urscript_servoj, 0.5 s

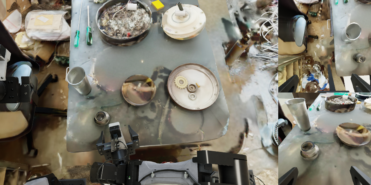R joints 84 111 64 -8 62 53, 188 83 96, 90 17 -40, 17 -98 -2, 92. L joints 12 78 98 -83 6 12, 281 356 296, 45 0 -89, -1 -100 -1, 92. Camera 6 10 885, 39 -2 -92, -5 -100 0
servoj([1.4644, 1.9338, 1.1220, -0.1434, 1.0849, 0.9219]) # right
rq_move(0) # right
servoj([0.2159, 1.3530, 1.7067, -1.4510, 0.1095, 0.2070]) # left
rq_move(0) # left

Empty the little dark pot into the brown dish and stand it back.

servoj([1.4864, 2.2224, 1.2330, 0.2801, 1.2144, 0.6961]) # right
